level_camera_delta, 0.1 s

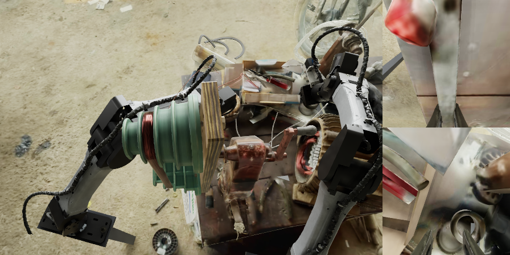R 408 729 511, -2 86 51, 97 -11 21, 38. L 36 772 338, 1 99 -11, 99 1 14, 17. Camera 790, 0 89 46, 100 0 0

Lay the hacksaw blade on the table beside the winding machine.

R507500505503501499499 L501495497498502500483
